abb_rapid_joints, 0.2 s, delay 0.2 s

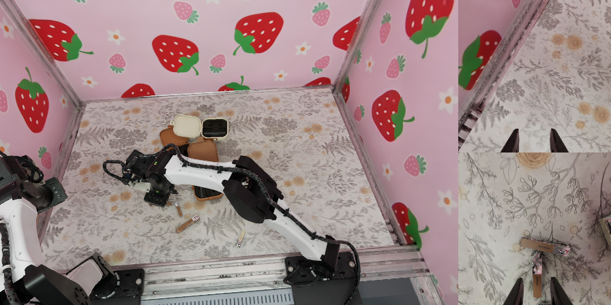R joints 62 138 118 -52 -3 -11, 246 177 45, 10 29 -95, 96 -29 1, 27. L joints 34 59 48 -48 2 5, 220 445 163, 46 25 -85, 47 -88 0, 29. Camera -136 -45 849, 56 -2 -83, -7 -100 -2
T_ROB_R: MoveAbsJ [62.3,137.9,117.6,-51.7,-2.6,-10.9], vmax, fine, tool0;
T_ROB_R: g_MoveTo 26.9;
T_ROB_L: MoveAbsJ [34.2,59.4,48.3,-47.7,2.5,5.2], vmax, fine, tool0;
T_ROB_L: g_MoveTo 29.0;

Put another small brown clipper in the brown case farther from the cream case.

T_ROB_R: MoveAbsJ [62.3,137.9,117.1,-51.3,-2.4,-10.8], vmax, fine, tool0;
T_ROB_R: g_MoveTo 27.3;
T_ROB_L: MoveAbsJ [34.0,59.1,47.7,-47.2,2.1,4.9], vmax, fine, tool0;
T_ROB_L: g_MoveTo 29.1;
